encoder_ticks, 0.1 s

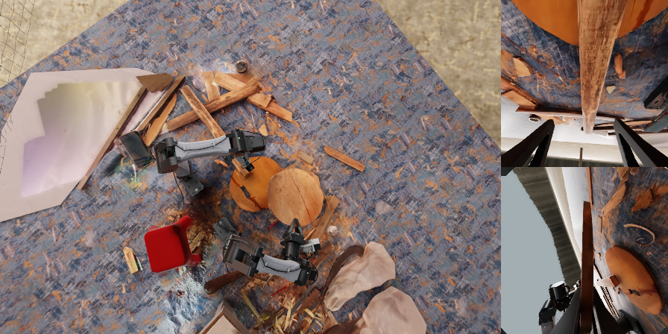R joints -57 94 61 -83 -70 -14, 254 -272 183, 70 65 -30, -38 -1 -92, 12. L joints -24 87 72 -79 -16 64, 242 128 145, 5 29 -95, -100 -1 -5, 80. Camera 124 -163 1418, 10 14 -99, 81 -59 0
1402,3121,2739,1101,1256,1887,12,1776,3040,2872,1148,1866,2782,80

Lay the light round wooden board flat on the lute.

1429,3106,2668,1097,1258,1830,0,1842,3027,2878,1177,1907,2864,80
